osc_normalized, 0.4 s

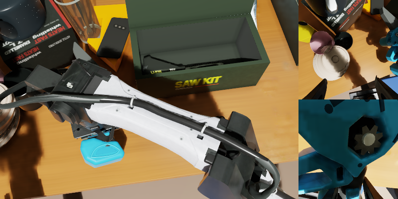R 232 136 123, 21 4 -98, 31 -95 3, 38. L 253 373 295, 45 -10 -89, -21 -98 1, 75. Camera -1 -1 711, 45 4 -89, 3 -100 -4

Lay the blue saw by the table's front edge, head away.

[-0.024, 0.058, -0.184, -0.026, 0.038, -0.074, 1.00, 0.000, 0.000, 0.000, 0.000, 0.000, 0.000, -0.61]
